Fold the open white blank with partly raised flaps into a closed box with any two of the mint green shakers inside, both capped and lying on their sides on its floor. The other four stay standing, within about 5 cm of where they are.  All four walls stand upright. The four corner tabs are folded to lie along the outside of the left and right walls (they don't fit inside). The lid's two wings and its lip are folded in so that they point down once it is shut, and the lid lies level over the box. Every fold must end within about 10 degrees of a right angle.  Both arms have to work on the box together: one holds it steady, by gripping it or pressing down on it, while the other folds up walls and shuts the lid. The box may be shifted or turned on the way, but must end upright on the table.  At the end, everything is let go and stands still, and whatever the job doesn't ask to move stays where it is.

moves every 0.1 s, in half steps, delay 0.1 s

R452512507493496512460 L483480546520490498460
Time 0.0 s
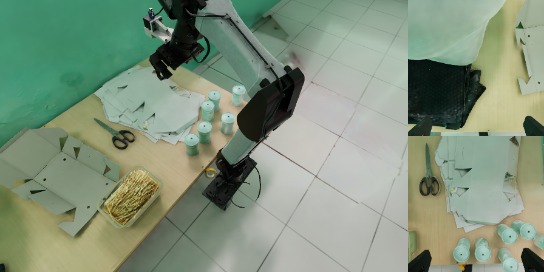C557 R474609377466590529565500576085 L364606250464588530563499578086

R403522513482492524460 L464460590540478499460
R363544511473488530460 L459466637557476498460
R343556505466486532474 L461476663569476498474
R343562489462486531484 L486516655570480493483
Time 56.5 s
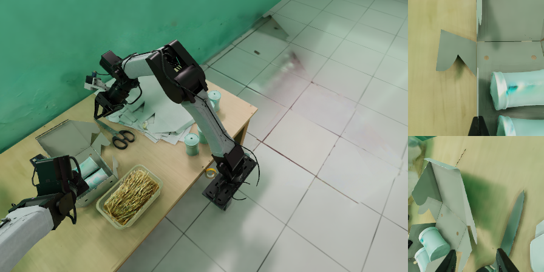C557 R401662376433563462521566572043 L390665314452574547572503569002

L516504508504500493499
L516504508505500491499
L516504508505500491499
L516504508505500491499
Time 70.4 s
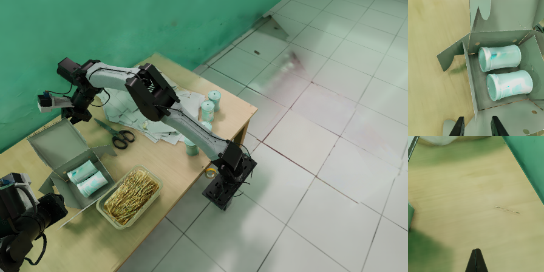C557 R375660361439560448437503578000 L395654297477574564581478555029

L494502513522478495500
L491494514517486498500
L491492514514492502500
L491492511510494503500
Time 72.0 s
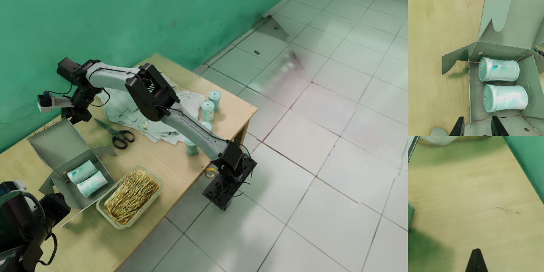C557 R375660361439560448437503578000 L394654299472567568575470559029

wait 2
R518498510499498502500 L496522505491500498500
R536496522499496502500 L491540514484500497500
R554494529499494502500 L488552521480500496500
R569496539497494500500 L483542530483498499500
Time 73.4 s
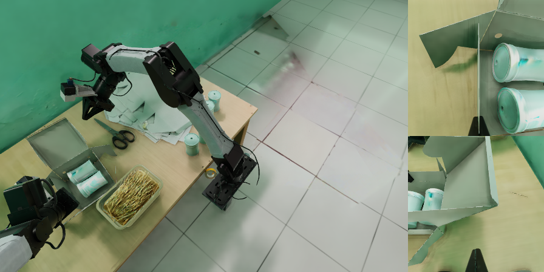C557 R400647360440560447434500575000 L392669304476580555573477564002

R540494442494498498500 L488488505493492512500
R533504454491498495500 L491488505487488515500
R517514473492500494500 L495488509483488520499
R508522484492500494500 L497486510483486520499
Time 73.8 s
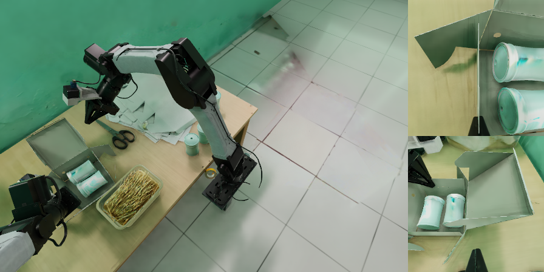C557 R405642353440559447433498574000 L392669305471581551573485567002

R506526487492500494500 L498486514486486520499
R506526487492500494500 L500486516487488518499
R506524487492500494500 L497488516491492514499
R505522488492500494500 L497490516497494510499
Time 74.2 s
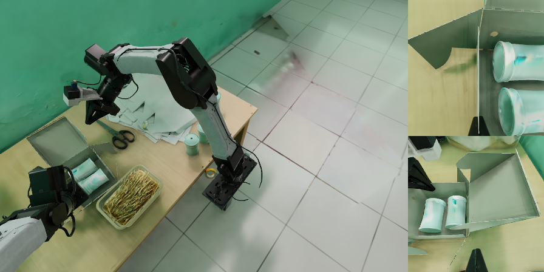C557 R406643353440559446433499574000 L395669307463582544572496569002

R503518490494498495500 L492488509501494506499
R501512493 L492488506502496504499
R499510494 L492488506
R501510496 L492488506
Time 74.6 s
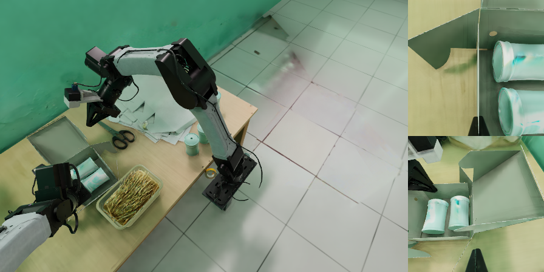C557 R406644352441559445433501574000 L395669307462582543572497569002

R501510496 L492488506
R501510498 L492488506
R500510500 L492488506
R500510500 L492490506
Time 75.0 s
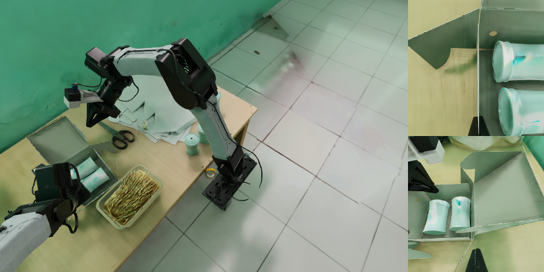C557 R406644351441559445433502574000 L395669308461581543572497569002

R499508502 L493492505
R499508502 L496496502
hold
hold
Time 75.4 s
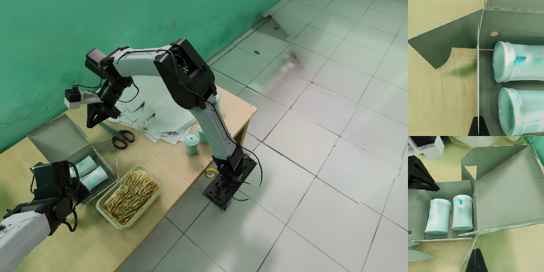C557 R406645352442559444433503574000 L394668308460581544571497570002

hold
hold
R496498499 L500506500497500497499
R491498498502502501500 L503510500495500493499
R483498489 L503512500495500493499
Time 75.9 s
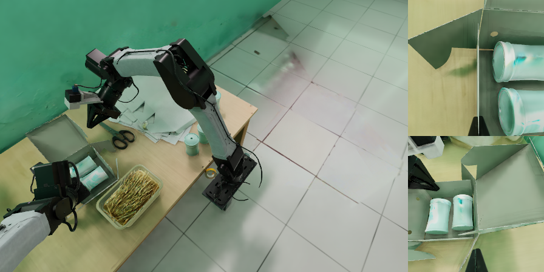C557 R406645351442559444432503574000 L394668308460581543571498570002

R476500482 L504512498495500493499
R475502480 L506510499497502495499
R479504485 L504508498
R482506490 L504506498
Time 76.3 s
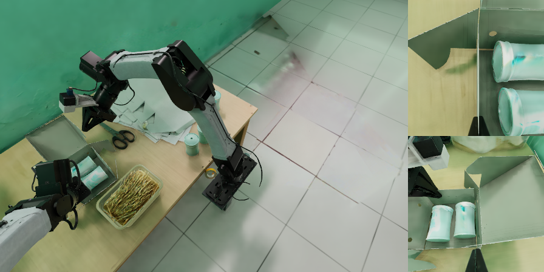C557 R402644347442558443431502573000 L394669309461582541571499571002

R485508496503506497500 L504504498
R487510497503506497500 L504504498
R488512495503506497500 L504504498
R491512498504504495500 L504506498
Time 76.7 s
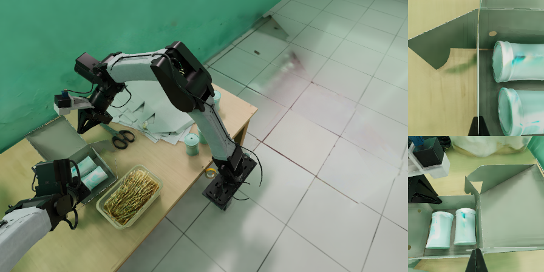C557 R401644345441557443431502573000 L394669309461582541571498570002

R493512499504504495500 L504504498
R493510505504504495500 L504504498
R495508509503504497500 L504504498
R495506509504504498500 L505504497
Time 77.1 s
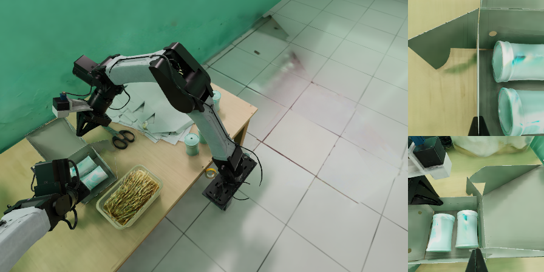C557 R400645344442558442431504572000 L394669309462582542571497570002

R495502509504504498500 L504504498
R495500509506504499500 L504504498
R496500507506504499500 L503504497
R496498507 L503504497
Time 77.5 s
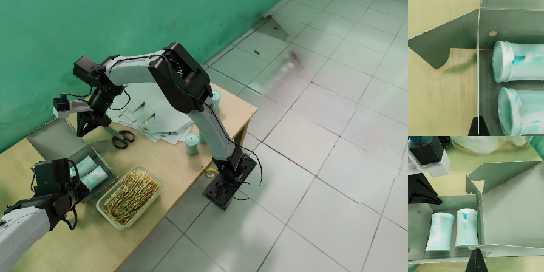C557 R400646344442559443432504573000 L394669309462582542571497570002

R496496505 L503504497
R497494503 L503504497
R499494502 L503504497
R497494500 L503504497
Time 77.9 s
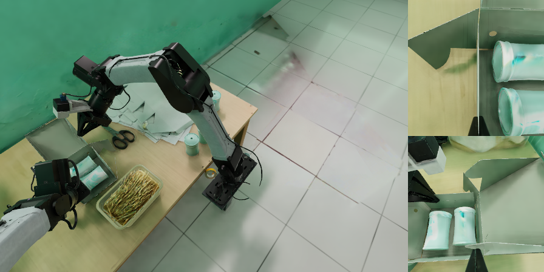C557 R400646345442560445433503574000 L394669309462583542571497570002

R498494499 L503504497
R500494500 L503504497
R500494500 L503504497
R500494500 L503504497
R500494500 L503504497
R501496498 L501504496
R501496498 L500504497
L500504497
L501504496
L501504496
L500504497
L500504497
L500504497
L503504497
L503502497
L501502498
L500504497
R515498507 L500502497500498500529
R530498517499496502500 L500502500500500500529
R532498534496498502500 L497498503502498501520
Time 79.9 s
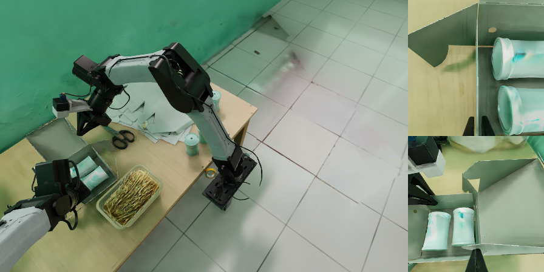C557 R400646345442560445432502573000 L395671307464585539572498570028

R529504547493498505500 L493484512507498504500
R501512561489502507500 L493474515509498505500
R472516565487502513500 L494470513512498505500
R448532569484502513500 L497448510519498505500
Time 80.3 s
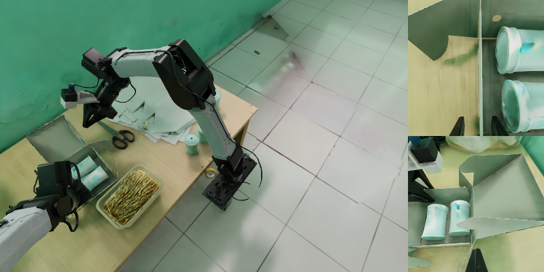C557 R401643354438556445434500575000 L395672307464585539572498570029

R440550570481502510500 L499428507523498506500
R434558564481502510500 L503406503529502509500
R427558559481504510500 L506398499529504509500
R426558545482504509500 L509412492521520512500
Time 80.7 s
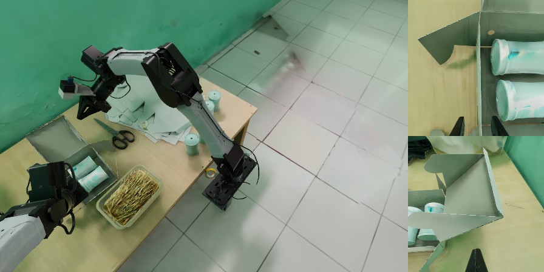C557 R391649364434549443435500576000 L395662306463580547572493569029

R425558537484506507500 L513426487510534516500
R437550513486504504500 L512450476491558524500
R445542494489504501500 L508466468479574529500
R453530469492502501500 L500480459473586535500
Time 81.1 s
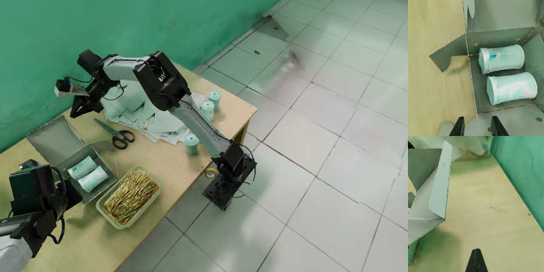C557 R380654368430544444438500578000 L397653303469577555588502547029

R452526455493500499500 L499488455474592538500
R464530459494500498500 L505494457478594539500
R478538474494500495500 L509494461484596538500
R489544494495502493500 L512496463488598539500
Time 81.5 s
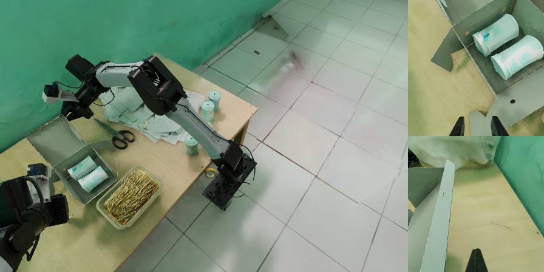C557 R375652360430541441435499576000 L396654295479581555598521506029

R496546505496504492500 L514498465494598539500
R499548507496504492500 L514500467500598541500
R499548507496504492500 L518502468504598542500
R499548507496504492500 L519506471508592540500
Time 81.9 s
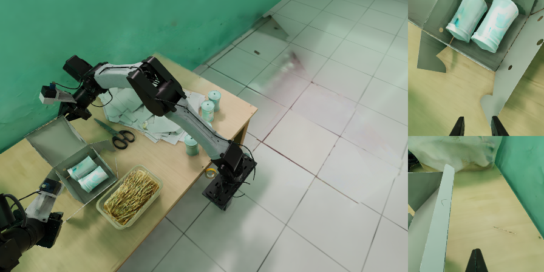C557 R374652360430541441435499576000 L397657287490581557586536463029

R501550508498504490500 L517508473512588539500
R502548507498504490500 L513506482513564529500
R503540505496502492500 L506500489512542520500
R503522503 L505488504513526513500
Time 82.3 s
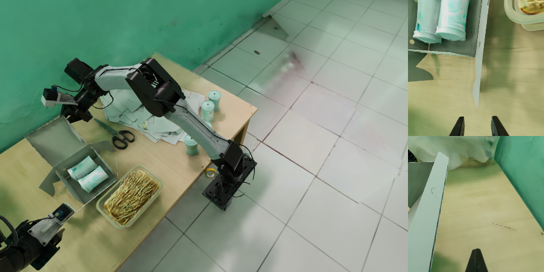C557 R374658361431543442436503577000 L398662281498581558568543441029

L500482510514514509500
R500494500 L500480513513508506500
R500492500 L498480512513506503500
R500492500 L500480510512504502500
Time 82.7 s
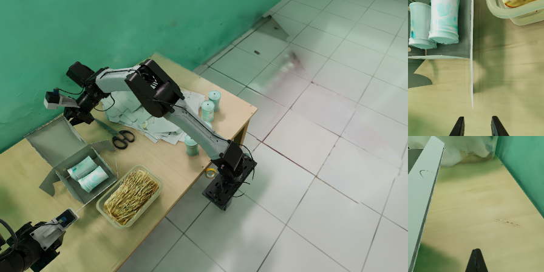C557 R374659361431543441436503577000 L398662281499581559564546438029

R500494500 L500480510512502502500
R500494500 L500484510510502500500
R500494500 L499490507507502501500
R500494500 L500496503
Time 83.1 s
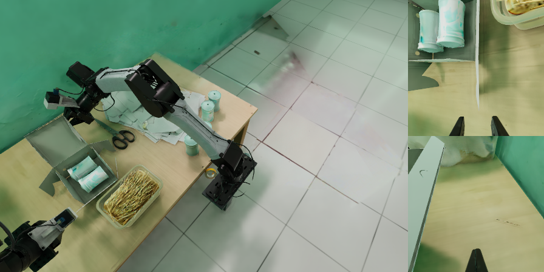C557 R374659361431543441436503577000 L398660283499578563563549440029

R500494500
R500494500
R500494500
R500494497
R500494497 L496508517505496504500
R500494500 L492516535509494508500
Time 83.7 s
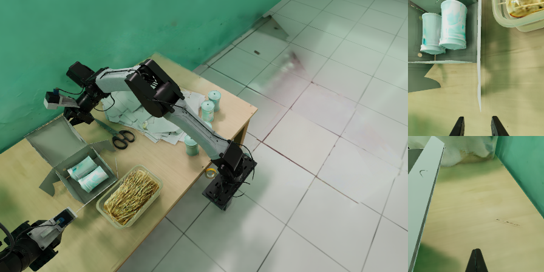C557 R374659361431543441436503577000 L398659283499577564562550440029

R500494500 L494530542508494506500
R500494500 L498538543503494505500
R498494499 L498536534500494503500
R500496500 L498530527499494502500
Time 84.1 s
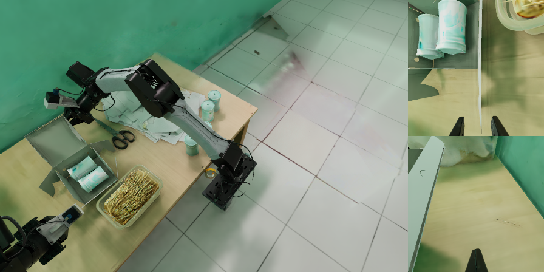C557 R374659361431543441436503577000 L399666288498576565561552441029

R500494500 L496522517
R500496500 L498516509497496500500
R500494500 L499512504497496500470
R500496500 L499510502496496499470
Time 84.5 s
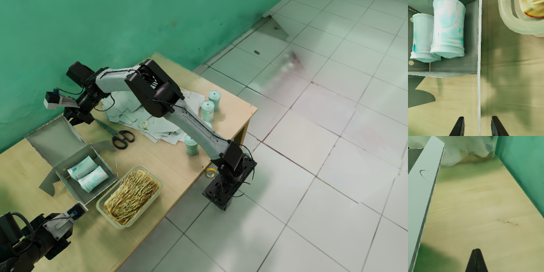C557 R375659360431543441436504577000 L399667289498576565562552441007

R500496500 L501512498494496498488
R498496499 L503512497493496496500
R498494499 L505514494486498491500
R498496499 L506516492480498486500
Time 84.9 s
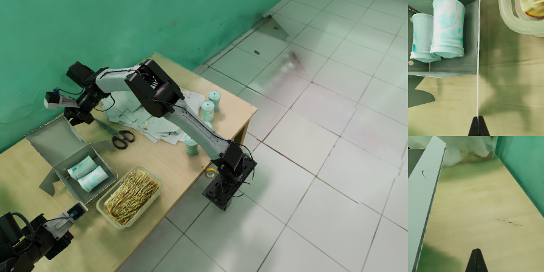C557 R375659360431543441436504577000 L399667290498576565562552441001

R500494500 L505514494474498478499
R500496500 L506514492469498474499
R500496500 L508512491468498473499
R500496500 L507512488466498472499
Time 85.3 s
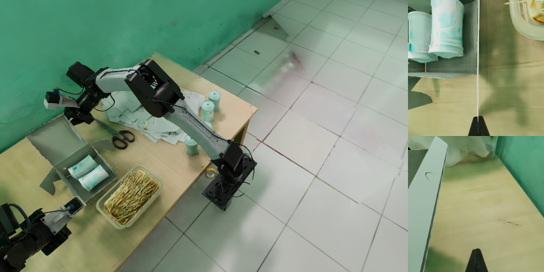C557 R375659360431543441436504577000 L398667291504581559565543437001

R500496500 L509512486466498472499
R500496500 L507512485467498470499
R500496500 L507512485466498472499
L507510485466498472499
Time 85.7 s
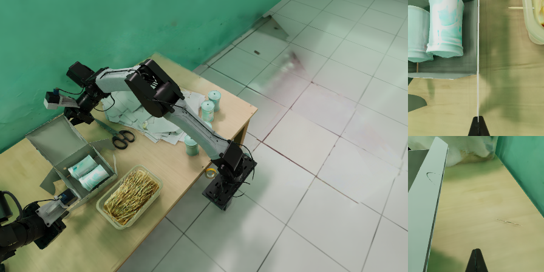C557 R375659360431543441436504577000 L397666293513586550569529434001

L505510488468498473499
L503510490471500476499
L501510493477500481499
L498508496482500487499
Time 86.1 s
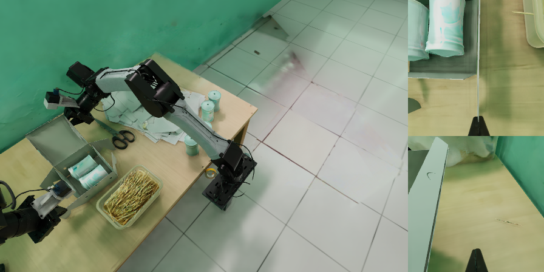C557 R375659360431543441436504577000 L396665294521588542572515432001

L499510494486500491499
L501510493489500494499
L502510491491500495499
L502510491491500495499
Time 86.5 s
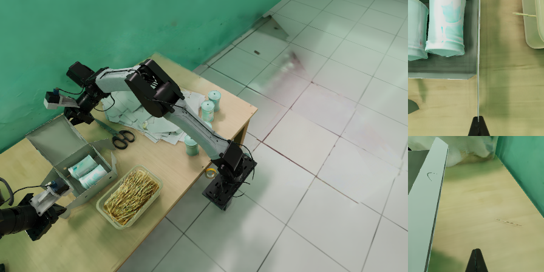C557 R375659360431543441436503577000 L396665295523589540572512432001

L502510491491500495499
L502510491491500495499
L504510493491500498499
L504508493493500499499
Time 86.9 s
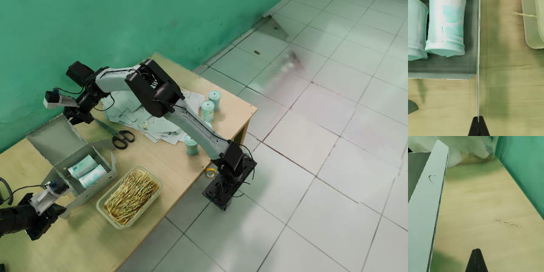C557 R374658360431543441436503577000 L395665295524589539572511432001

L502508494493500499499
L502508494
L502508494
L502508494
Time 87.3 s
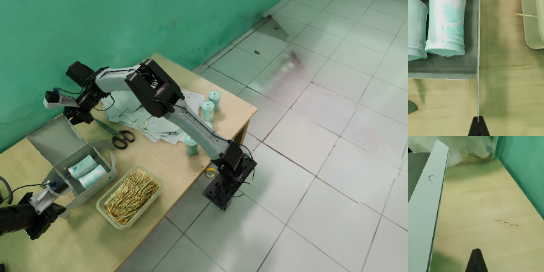C557 R374658360431543441436503577000 L395665295524589538572510432001

L501508493
R507496495 L499508494
R515488492 L498508493
R524480486500500497500 L499506494
R528474482 L501506493
R530468476502500494500 L502506494
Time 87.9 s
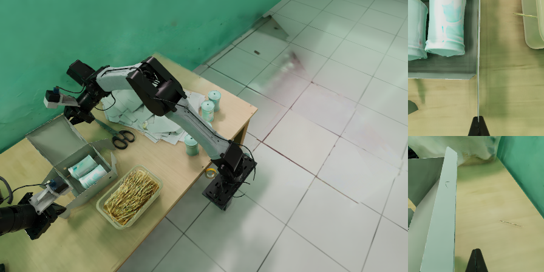C557 R378654359431543441436503577000 L395665295524589538572510432002

R534466471504502493500 L502506494
R537466465505502491500 L501506496
R540472458506502489500 L499506494
R541480454507502488500 L499506494
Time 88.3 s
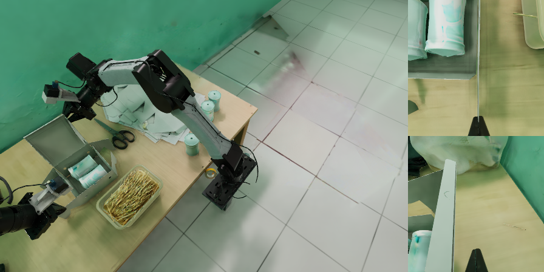C557 R383645355431543442436502577000 L395665295524589538572510432002

R542488452506502487500 L499506494
R547500453506504484500 L502506494
R550506453507504482500 L502506494
R552516453511506478500 L501506496
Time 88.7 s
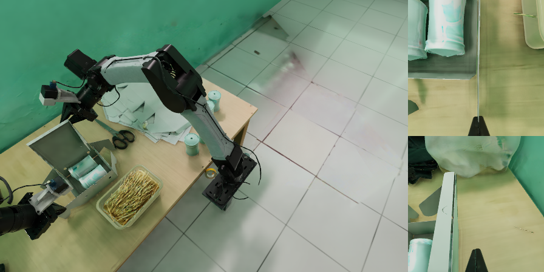C557 R390639346433547443435501576000 L395665295524589538572510432001

R552520453513506475500 L501506496
R550530453517506473500 L501506496
R550542456520506470500 L501506496
R549558460520506470500 L501506496
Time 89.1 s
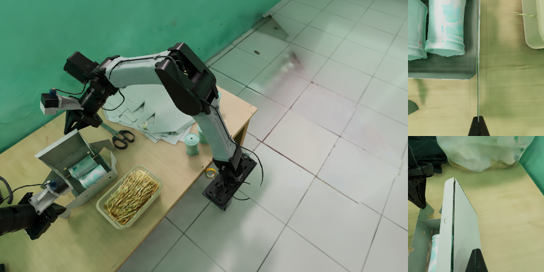C557 R398638338436555446436500576000 L395665295524589538572510432001

R548570464521506468500 L501506496
R541578472521506468500 L501506496
R536580478521506471500 L501506496
R527576486519506474500 L501506496
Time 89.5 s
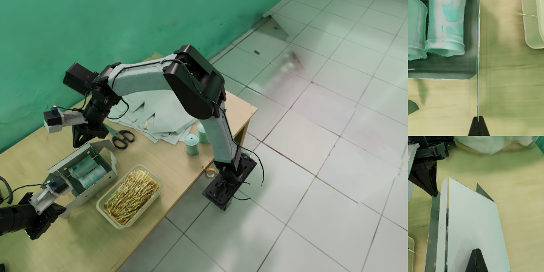C557 R404646330444567452435501576000 L395665295524589538572510432002

R520572491518504476500 L501506496
R513566497514504483500 L499506494
R510566498510504485500 L499506494
R511568499507504485500 L501506496
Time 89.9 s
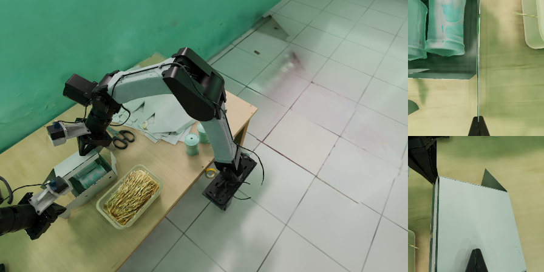C557 R406651328447572455436500576000 L395665295524589538572510432002

R508560499506502489500 L501506496
R506554499503502490500 L501506496
R507550501503502490500 L501506496
R504544501503502490500 L501506496
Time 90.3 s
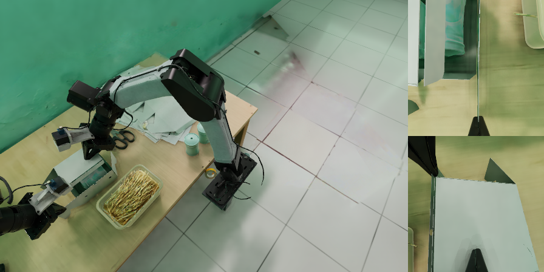C557 R407654328448573456436500576000 L395665295524589538572510432002

R504542501503502490500 L501506496
R506540502503502490500 L501506496
R506540502502502488500 L501506496
R507540501502502488500 L501506496
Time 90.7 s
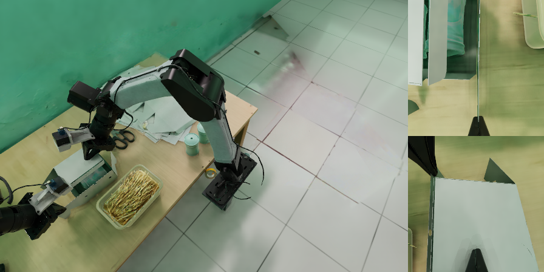C557 R407654328448573456436500576000 L395665295524589538572510432002

R507540501502502488500 L501506496
R506538499502502488500 L501506496
R504532501502502491500 L501506496
R502518501502502494500 L501506496
